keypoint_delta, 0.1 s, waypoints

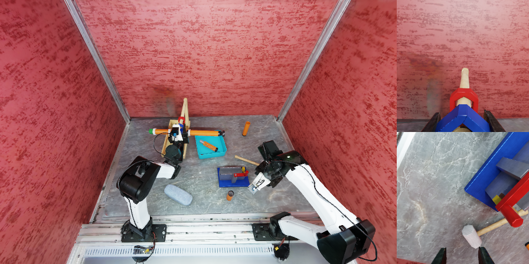R 296 722 313, -2 99 17, -64 -14 75, 32. L -101 643 575, 3 -26 96, 100 -4 -5, 42. Camera 888, 0 77 64, 100 0 0

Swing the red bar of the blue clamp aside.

R500500499503501497497499503 L500502500458504504543500500
